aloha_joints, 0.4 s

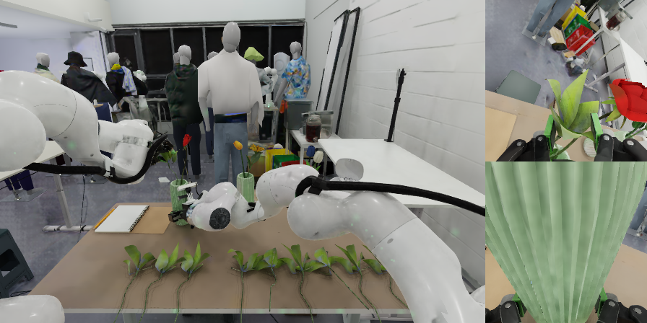R joints 32 63 18 -54 -133 169 121, 676 242 44, 75 56 -35, 60 -80 0, 73. L joints 13 2 -28 -115 -86 173 45, 713 280 278, 81 -36 -47, 5 -75 66, 43. Camera -304 -32 606, 94 1 -33, 1 -100 -1
[0.234, 0.041, -0.485, -2.010, -1.497, 3.011, 0.781, 0.52, 0.550, 1.106, 0.317, -0.946, -2.319, 2.949, 2.109, 0.88]

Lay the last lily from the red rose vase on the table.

[0.274, -0.023, -0.454, -1.941, -0.979, 2.888, 0.257, 0.04, 0.550, 1.106, 0.317, -0.946, -2.319, 2.949, 2.109, 0.39]
